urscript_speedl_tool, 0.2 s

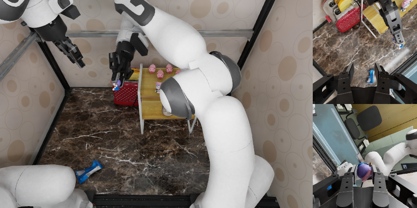R -143 439 484, -15 34 -93, -44 -87 -25, 27. L -271 354 489, 17 98 14, 76 -4 -65, 40. Camera 892, 0 77 64, 100 0 0

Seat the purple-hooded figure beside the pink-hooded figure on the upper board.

speedl(in_tool([0.266, -0.043, 0.031, 0.13, 1.42, -0.23]), a=5) # right
rq_move(255) # right
speedl(in_tool([0.004, 0.002, 0.001, -0.02, 0.01, 0.00]), a=5) # left
rq_move(134) # left
